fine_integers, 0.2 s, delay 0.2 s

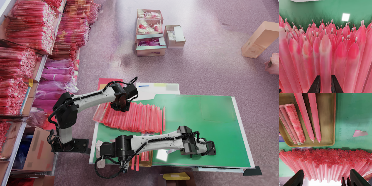R -6 23 140, 26 -3 -97, 11 99 0, 70. L 210 81 80, 0 1 -100, -17 -99 -1, 17. Camera -126 -25 967, 46 0 -89, 2 -100 1
-556,2323,13995,1545,28774,-191,6979,20970,8123,8012,-31234,2609,52,1675

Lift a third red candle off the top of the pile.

-514,2338,13706,1506,28673,-321,7034,20969,8123,8013,-31234,2608,52,1174
